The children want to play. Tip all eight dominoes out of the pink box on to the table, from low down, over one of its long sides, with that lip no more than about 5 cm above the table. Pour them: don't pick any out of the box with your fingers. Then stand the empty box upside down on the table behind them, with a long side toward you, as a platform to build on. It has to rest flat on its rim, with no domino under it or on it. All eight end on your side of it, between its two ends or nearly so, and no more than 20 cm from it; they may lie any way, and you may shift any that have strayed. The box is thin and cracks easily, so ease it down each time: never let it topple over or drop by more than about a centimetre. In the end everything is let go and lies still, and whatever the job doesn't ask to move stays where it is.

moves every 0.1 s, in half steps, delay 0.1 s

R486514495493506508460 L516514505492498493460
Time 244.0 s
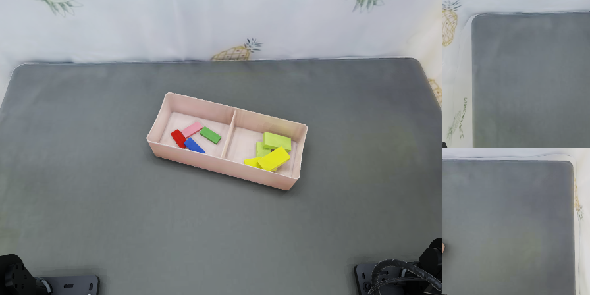C564 R589563323496588547600502506094 L413563316498587548600500503094

R475528488487512515460 L530528508485498489460
R451556479478524527460 L553556516471496478460
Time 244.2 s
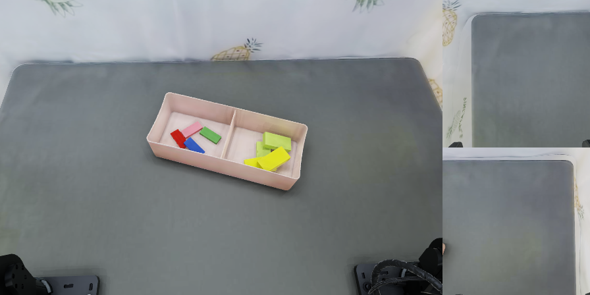C564 R588564323495589546600503505065 L414563316499588548600499503065

R436574470469532538460 L571578517460492471460
R426582463467540544460 L581592514452488465460
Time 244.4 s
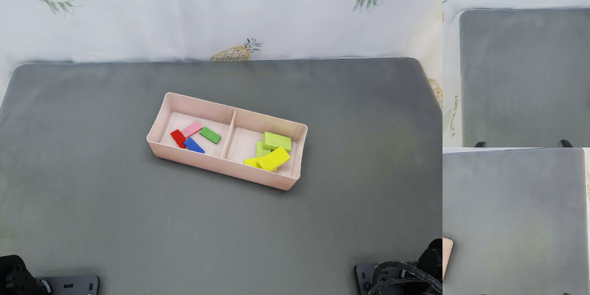C564 R585570321492592539600509500036 L417567319503590543600495503035

R424574465471544548475 L588598510449486460475
R420572466473546548493 L590598506449486458493
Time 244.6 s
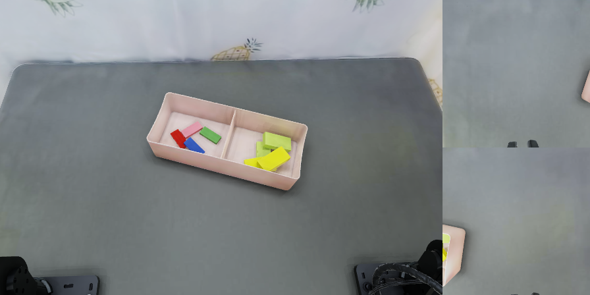C564 R580578318487595529598517489004 L423574322509594533599489505004

R416570470474546550500 L594598504449486456500
R414572472474548552500 L598600505449488456500
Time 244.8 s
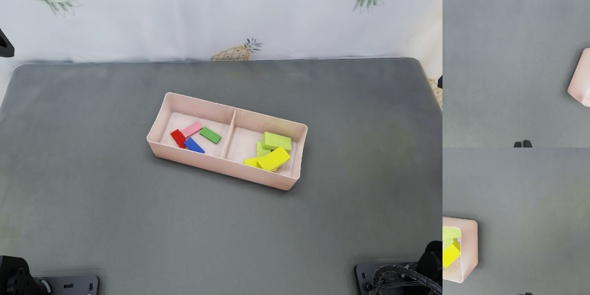C564 R574585315480596522594525477000 L429582323516596522598482509000

R412574474472548552500 L599598511449488456500
R411576476472548552500 L601598517451486457500
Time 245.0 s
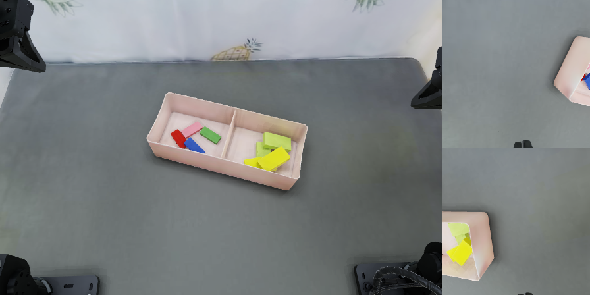C564 R569593312473595516588532464000 L436590324524597509596475514000

R409578478472546554500 L603600519453486455500
R417572482476544551500 L597594517457486457500
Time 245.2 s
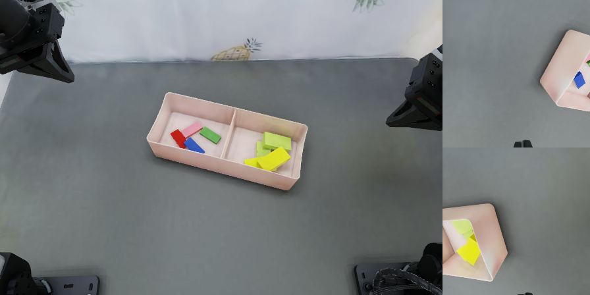C564 R563602309464593511579536451000 L442599326532595498593469520000

R421562487479542549500 L589584514459488459500
R432544495485534541500 L577566511466490466500
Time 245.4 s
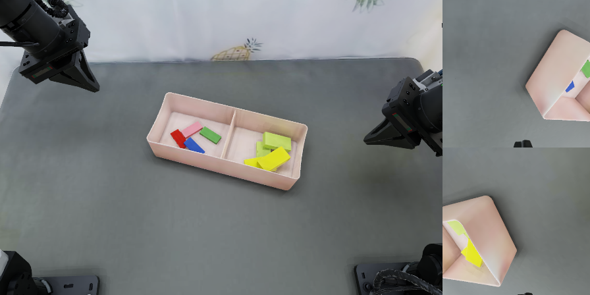C564 R558610306456590507570539440000 L448607328540591489589463526000

R440532500489530537500 L568554507470492470500
R452514505494522530500 L552532502478492474500
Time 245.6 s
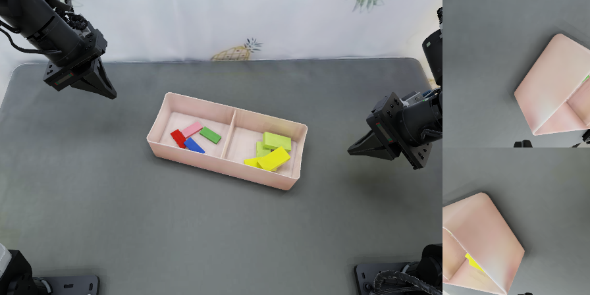C564 R553616305450586506561540432000 L453614330546587483586460531000

R462506503496516524500 L542518499481494479500
R472494504501508518500 L530504498487494483500
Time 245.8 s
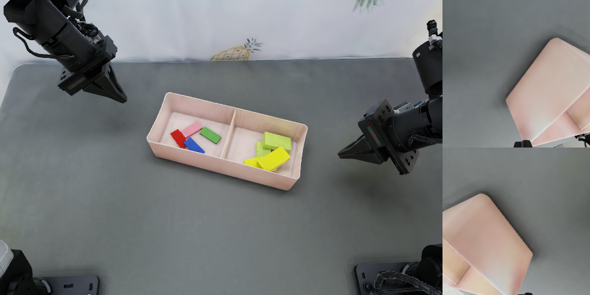C564 R551618305446584507555542428000 L456617330550584480584458533000

R480490501501504514500 L524500494489496487500
R484488495499502512500 L521498493489498489500
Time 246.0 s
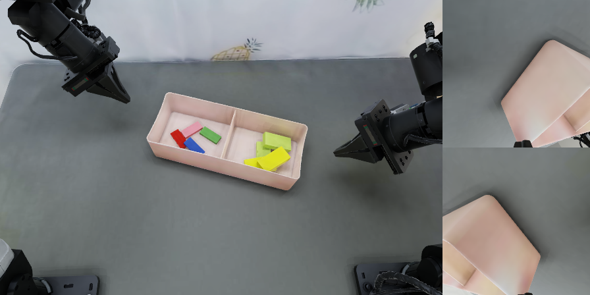C564 R550619306444583509552543426000 L457617331552583480583456534000

R486490493499500510500 L519498491489498491500
R489490489497500510500 L517498491489498491500
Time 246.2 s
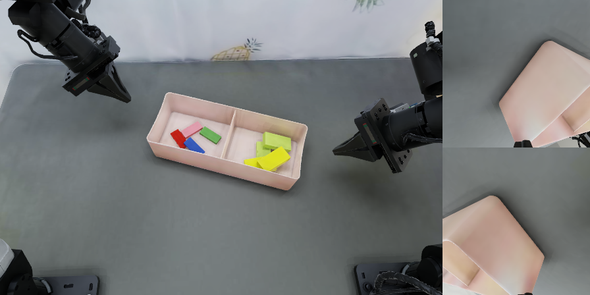C564 R549618306444582510551544426000 L457617331552583480583456535000

R489492489497498508500 L517496491489498491500
R491492489497498508500 L513496491490498493500
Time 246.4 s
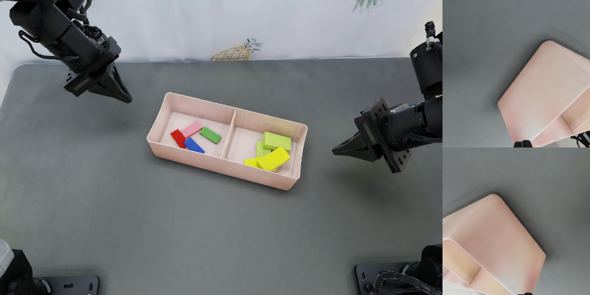C564 R549618306443581510551545426000 L458618331553582480582455535000

R493494491 L509494493492500495500
R497498492 L505492492
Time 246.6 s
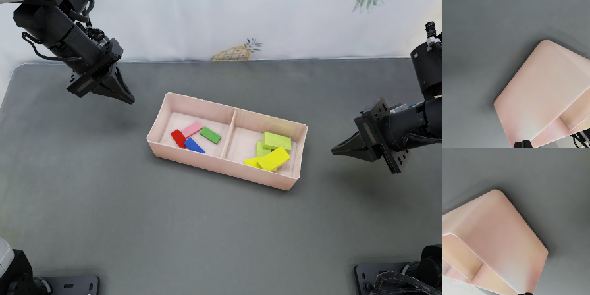C564 R548617306441580510550546426000 L459618331555581479581454536000

R498500494 L501492492
R500500496 L499496490
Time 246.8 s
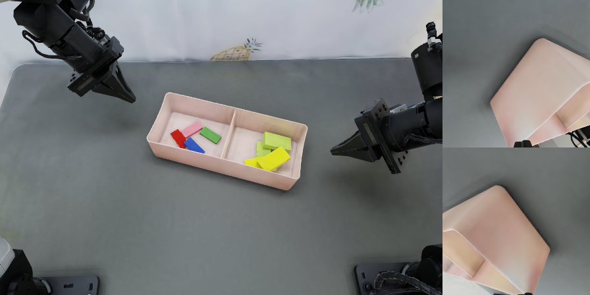C564 R548617306440579510550546427000 L459617331556580478581454537000

R500502496 L499500492
hold
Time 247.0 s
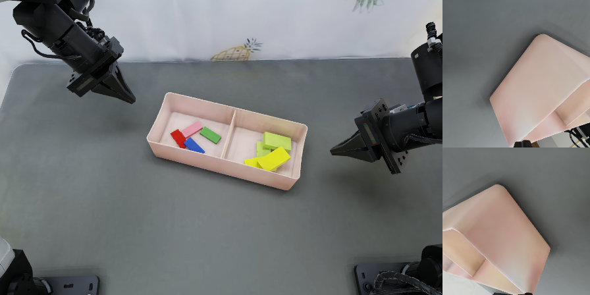C564 R548617306440579509550546427000 L459617330556580477581454537000

hold
hold
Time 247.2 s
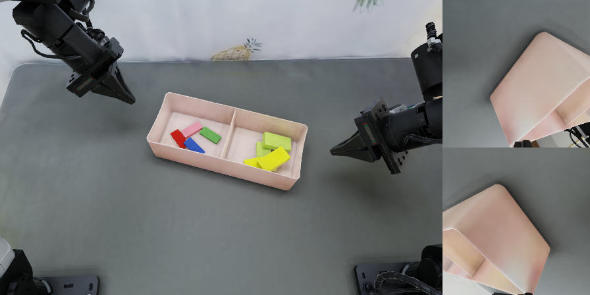C564 R548617306440579509550546427000 L459617330556580477581454538000

hold
R496524500 L504524498
R490548499 L510548495
R484564501 L517568491
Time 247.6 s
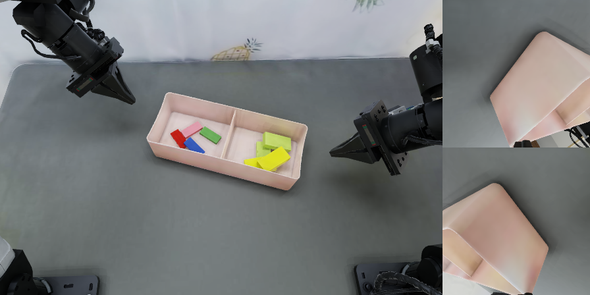C564 R547618304440580508550545426000 L459617330556580476581454537000

R481562515 L521576493
R484546527508504499500 L516562503506498500500
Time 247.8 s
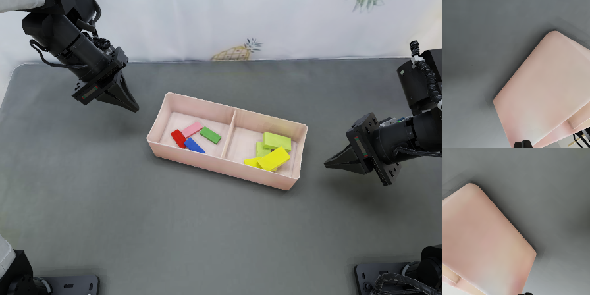C564 R546624302440580505551543425000 L461622327555579474581456538000

R484534533510504499500 L517548509510498499500
R484528533510506499500 L517540511510496499500
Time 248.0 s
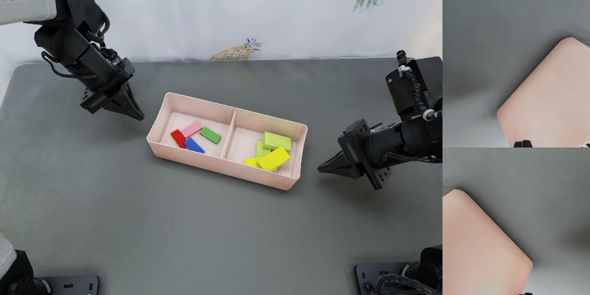C564 R544627302439579504551543425000 L462626326555579473582456538000

R486530529508504497500 L518536507508498499500
R490528525508506497500 L518534507506498498500
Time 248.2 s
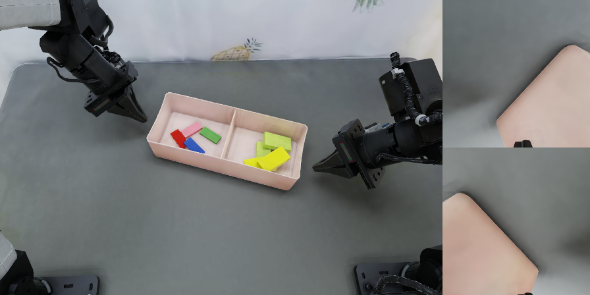C564 R543629302439579505551544426000 L463628326555580474582456537000

R496522526508506497500 L512528507506498498500
R494516526506504496500 L512524505504496498500
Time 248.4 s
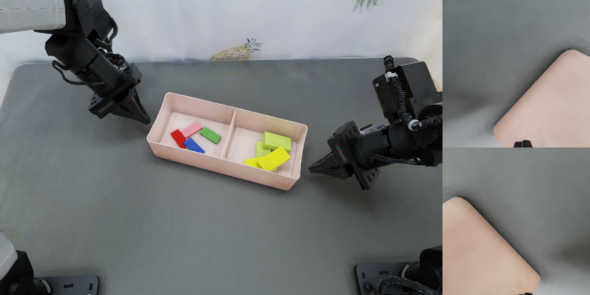C564 R541630303439579506550544426000 L465629326555580474582456537000

R492516526506504494500 L514522503
R488516523504504494500 L518520501
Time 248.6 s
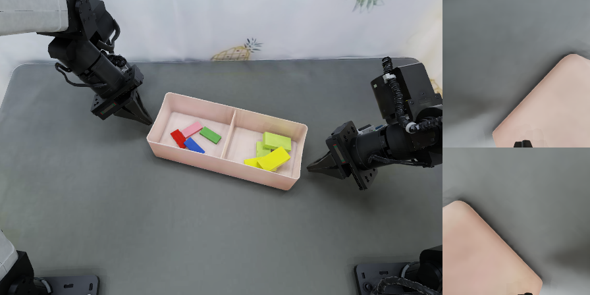C564 R541631303439579506550545426000 L465630326555580475582456537000

R486512525506504496500 L520520499
R492512526506504496500 L514518501
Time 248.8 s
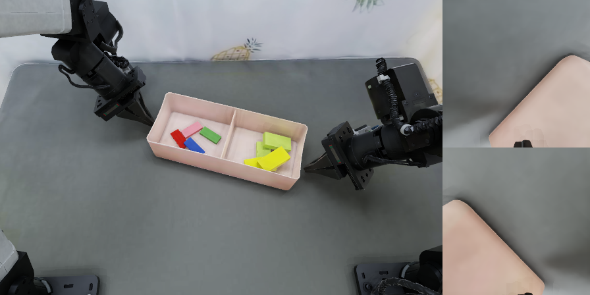C564 R539631303439579506550545426000 L467631326555580475581456538000

R498510524506504496500 L506514504
R502508522506504494500 L502512506506498498500
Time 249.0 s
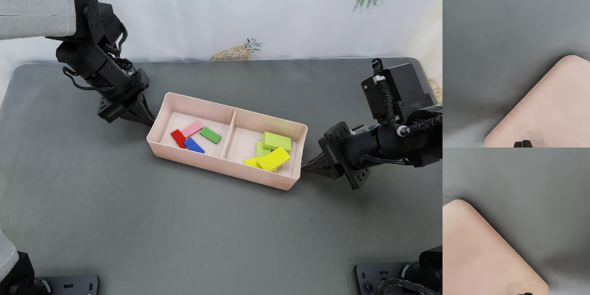C564 R539632304439579506550545426000 L468631326555580474582456538000

R503508520506504494500 L502512506506498498500
R503508520504504494500 L502512506
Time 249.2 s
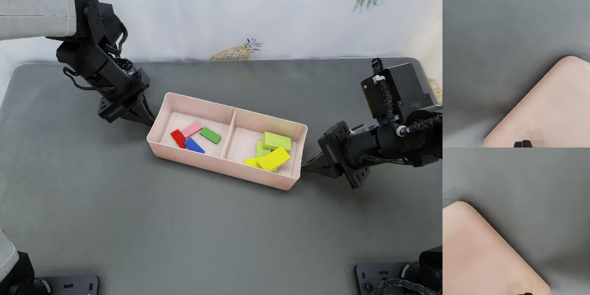C564 R538632304439579506550545426000 L468631326555580475581456538000

R503508520506504496500 L500512504
R503506518504502496500 L500508504
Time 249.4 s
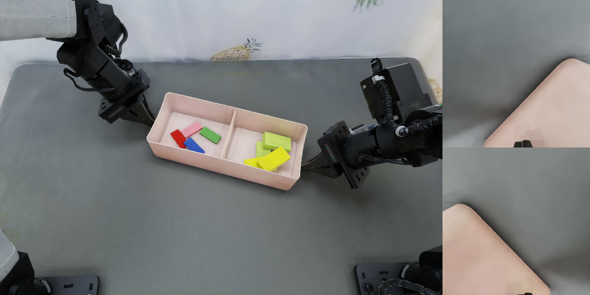C564 R539632304440579507550544426000 L468632326555580475581456538000

R501502514 L500502506
R501500510 L502498506
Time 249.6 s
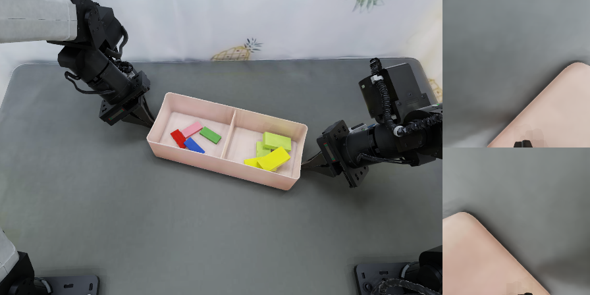C564 R539633305440580508550545426000 L468633326555580476581455538000

R499496508 L500498504
R500494506
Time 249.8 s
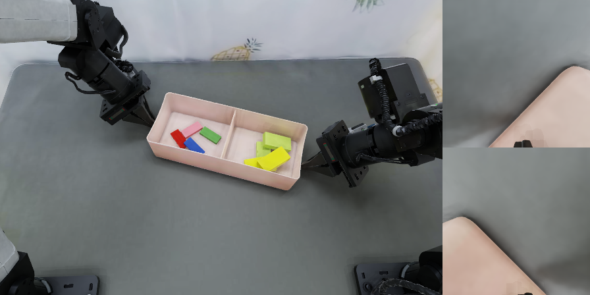C564 R539634306441580508550544426000 L468633326555580477581455537000

R500494506
R500496504 L500496500
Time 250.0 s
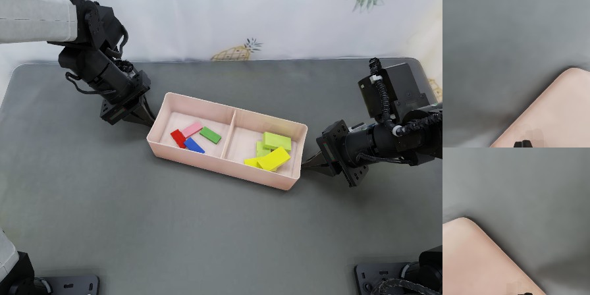C564 R539633306441580509550545426000 L468633326556580477581454537000

L500496500
L500496500
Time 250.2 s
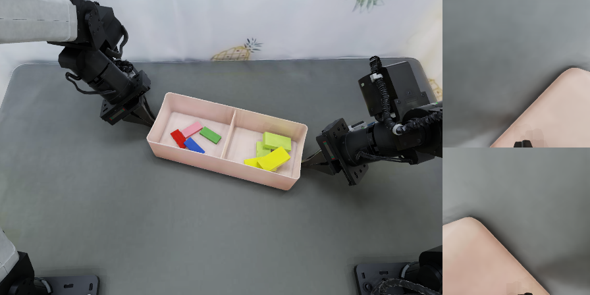C564 R539633306441580509550545426000 L468633326556580477581454537000

L498496500
L500496500
L500496498
L500496498
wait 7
R492494503502500504500 L508494497498500498500
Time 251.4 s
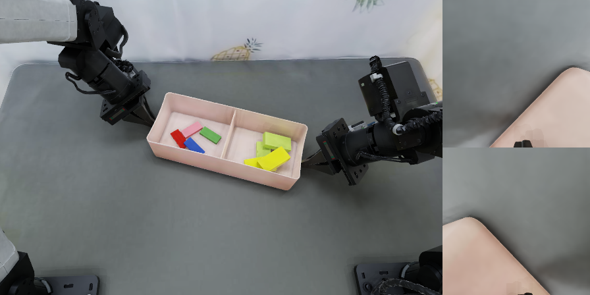C564 R539633306441580509550545426000 L468633326556580477581454537000

R483488509506498506500 L517492493498502496500
R473476518511496513500 L529486488497502490500
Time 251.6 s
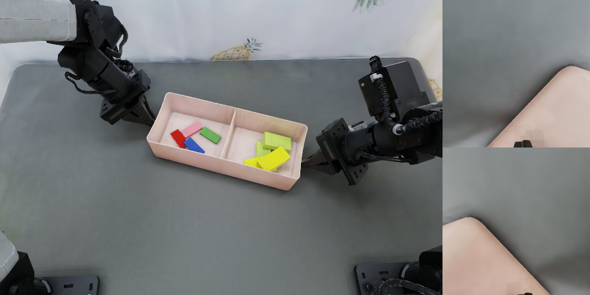C564 R539633306441580509550545426000 L468633327556580477581454537000

R460462527517494519500 L541478483495504484500
R452452533520490525500 L550474477492504477500
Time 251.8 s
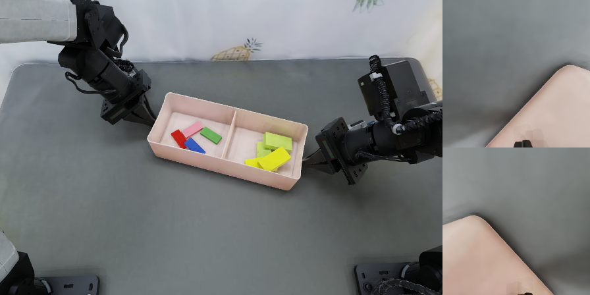C564 R538633307441580509550546427000 L469633326556580477581454537000

R441440538524488532500 L564468472490504471500
R446424534524488532500 L564442472490504471500
R450406531524490530500 L566416472488504469500
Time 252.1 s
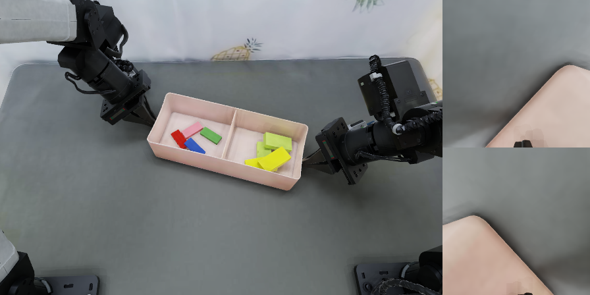C564 R538633307441580509550546427000 L469632326556580477580454537000

R446390524526484534500 L564404474492510465500
R444380520529478540500 L564400476497514462500
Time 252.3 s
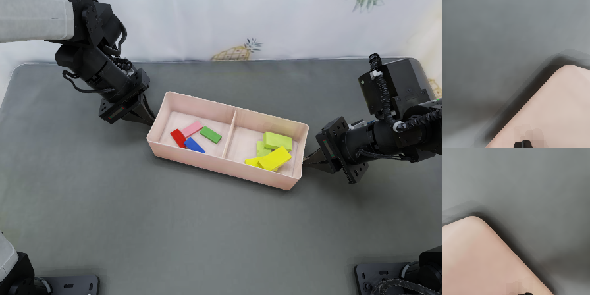C564 R538631307441580509550545426000 L468630326556580477580454537000

R445388516541468545500 L564410476501520454500
R443398514549460549500 L562418474506526446500
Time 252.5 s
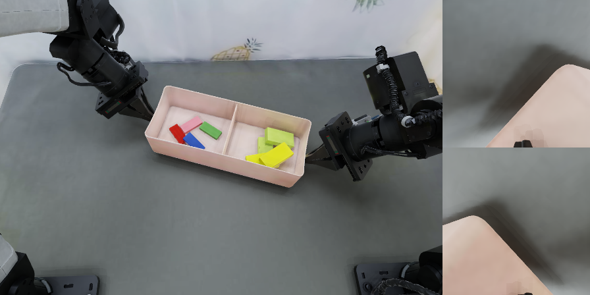C564 R538627306440580509551547428000 L469626326557579478581453535000

R443400516556454554500 L562422474508528440500
R441402514560450556500 L562422478512530437500
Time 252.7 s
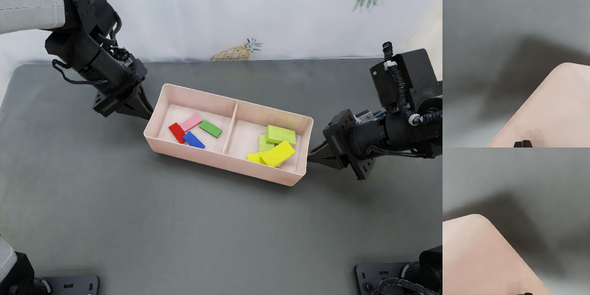C564 R538625307437577510554552434000 L469624325559578477580448530000

R443408514564448557500 L564428472513528435500
R443412514566446555500 L564434466513528433500
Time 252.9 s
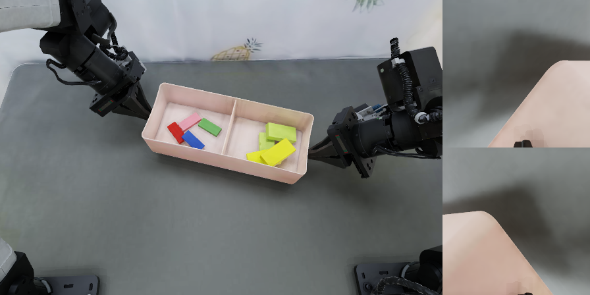C564 R538623307433574511556559442000 L468622324562575476578442523000

R447422514566446555500 L564438470519526431500
R449428515564446555500 L562442474523524429500
